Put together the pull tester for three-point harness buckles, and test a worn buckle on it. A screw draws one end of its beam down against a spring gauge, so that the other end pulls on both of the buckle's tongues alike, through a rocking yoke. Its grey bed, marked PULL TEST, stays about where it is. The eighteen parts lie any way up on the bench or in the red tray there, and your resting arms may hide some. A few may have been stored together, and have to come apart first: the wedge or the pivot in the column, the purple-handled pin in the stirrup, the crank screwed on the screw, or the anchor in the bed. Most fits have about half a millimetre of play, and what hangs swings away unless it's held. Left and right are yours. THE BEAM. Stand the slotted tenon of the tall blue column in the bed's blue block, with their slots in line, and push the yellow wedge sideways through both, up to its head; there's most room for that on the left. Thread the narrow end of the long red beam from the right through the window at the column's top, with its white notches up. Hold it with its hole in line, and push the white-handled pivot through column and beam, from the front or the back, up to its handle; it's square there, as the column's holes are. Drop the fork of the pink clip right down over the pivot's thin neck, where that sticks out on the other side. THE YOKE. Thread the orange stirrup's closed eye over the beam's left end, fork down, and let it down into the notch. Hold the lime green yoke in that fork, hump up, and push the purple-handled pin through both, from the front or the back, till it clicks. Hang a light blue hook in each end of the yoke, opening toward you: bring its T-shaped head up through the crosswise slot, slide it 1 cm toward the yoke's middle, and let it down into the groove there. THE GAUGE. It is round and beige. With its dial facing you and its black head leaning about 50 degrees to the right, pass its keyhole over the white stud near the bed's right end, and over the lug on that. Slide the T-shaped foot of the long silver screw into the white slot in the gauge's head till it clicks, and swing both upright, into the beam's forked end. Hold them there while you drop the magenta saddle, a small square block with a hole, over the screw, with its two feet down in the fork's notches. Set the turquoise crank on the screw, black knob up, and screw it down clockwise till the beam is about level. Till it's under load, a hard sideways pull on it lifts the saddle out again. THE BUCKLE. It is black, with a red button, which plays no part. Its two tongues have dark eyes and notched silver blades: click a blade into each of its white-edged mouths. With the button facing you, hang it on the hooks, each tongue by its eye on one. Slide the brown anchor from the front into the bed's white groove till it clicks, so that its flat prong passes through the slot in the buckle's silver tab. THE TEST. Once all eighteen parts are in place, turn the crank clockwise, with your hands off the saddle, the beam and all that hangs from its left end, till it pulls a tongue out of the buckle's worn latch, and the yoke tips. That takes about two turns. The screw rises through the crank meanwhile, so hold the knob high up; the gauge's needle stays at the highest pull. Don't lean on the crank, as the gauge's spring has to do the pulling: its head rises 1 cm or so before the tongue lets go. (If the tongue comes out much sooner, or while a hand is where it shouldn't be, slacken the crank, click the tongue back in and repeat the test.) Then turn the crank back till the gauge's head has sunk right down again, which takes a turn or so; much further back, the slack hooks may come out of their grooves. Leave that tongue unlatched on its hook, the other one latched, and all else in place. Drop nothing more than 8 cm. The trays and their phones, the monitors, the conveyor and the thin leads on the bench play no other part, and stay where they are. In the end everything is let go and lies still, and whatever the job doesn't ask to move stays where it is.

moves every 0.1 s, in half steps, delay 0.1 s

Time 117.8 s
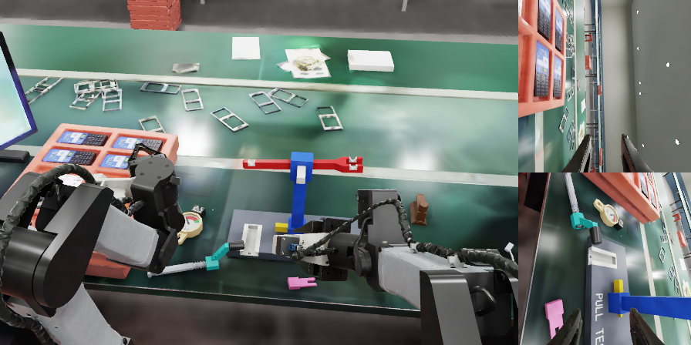C540 R520659379438555557509434574046 L446632414459499591502400500029

R493522491466512492500 L411502516500474496500
R496516494474510494500 L435502512502482496500
R499520490471512490500 L435506508500482496500
R499524488469512488500 L431510507500480494500
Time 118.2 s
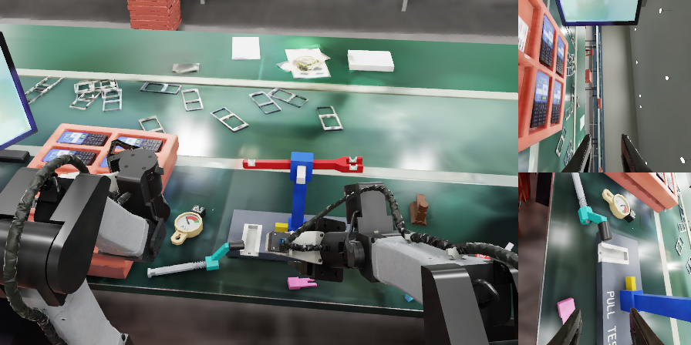C540 R519662378445566551509444582046 L433632416448499585502400500029

R497520490469512486500 L425506507500478494500
R501522488465514482500 L450506505500486494500
R503526484462516475500 L476510502500494496500
R503526482460518469500 L490512501
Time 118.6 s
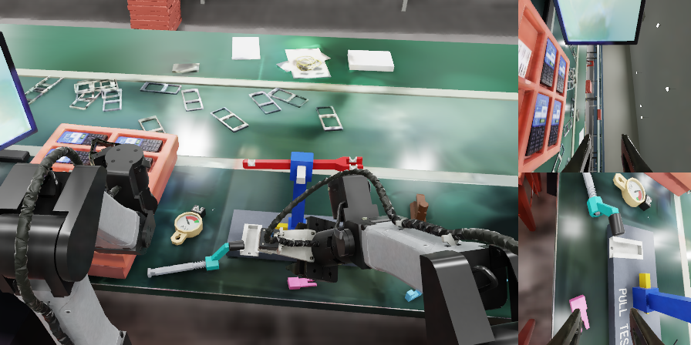C540 R517665378454578543508456589046 L427631416442500581501400500029

R507528478460518465500 L492510501
R514526477463518459500 L492508499
R518526475463518457500 L492508499
R522520475467516454500 L492506499
